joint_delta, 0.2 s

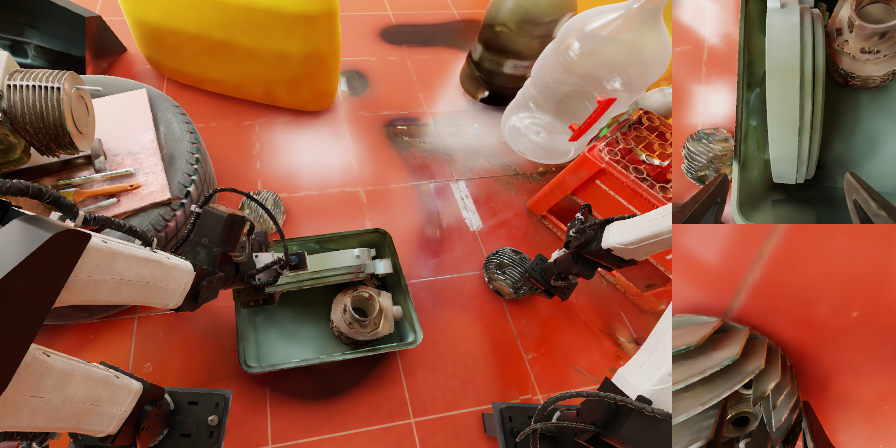R joints -25 144 64 -10 1 18, 301 -453 29, -1 0 -100, -68 -73 1, 19. L joints -18 95 20 16 18 59, 254 171 189, 36 -45 -82, -93 -21 -30, 83. Camera 33 80 797, 48 -4 -88, 4 -100 6

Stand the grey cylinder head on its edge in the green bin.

R498498500493492498481 L500500500500500500501
